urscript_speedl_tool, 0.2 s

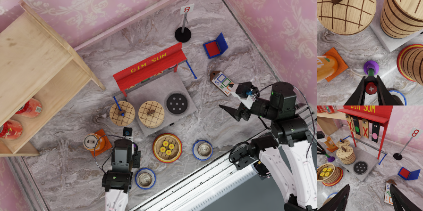R 235 900 194, -77 49 41, 46 -1 89, 77. L -115 1052 21, 2 90 43, 100 2 -8, 22. Camera 1144, 0 98 18, 100 0 0

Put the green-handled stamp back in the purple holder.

speedl(in_tool([-0.008, 0.018, 0.006, -0.03, -0.01, 0.01]), a=5) # right
rq_move(46) # right
speedl(in_tool([-0.003, 0.000, -0.003, 0.00, -0.02, 0.00]), a=5) # left
rq_move(221) # left
